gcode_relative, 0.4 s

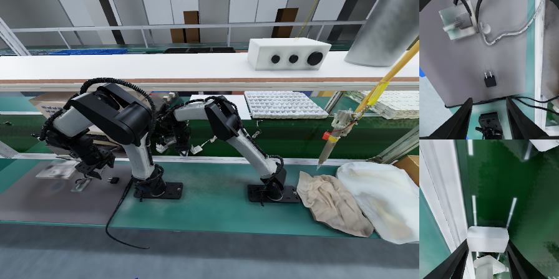R 233 169 10, 1 -4 -100, 100 6 1, 58. L 39 468 83, 1 11 -99, 97 -25 -2, 56. Camera -252 0 559, 72 4 -69, 4 -100 -2

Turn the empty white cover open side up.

T1 G91 G1 X-2.2 Y0.1 Z18.7 A-0.4 B0.9 C1.8 S54.1
